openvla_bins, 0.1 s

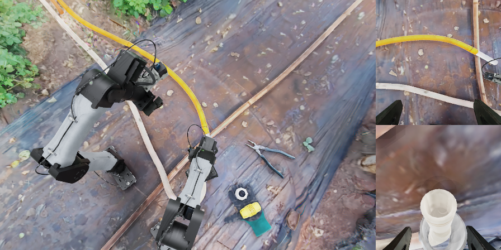R 59 228 947, 8 51 85, 92 -36 13, 69. L -121 -102 753, 36 -3 93, 64 74 -22, 91. Camera 1002, 0 -29 -96

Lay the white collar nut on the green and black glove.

128 128 128 128 128 128 171 128 128 128 128 128 128 255
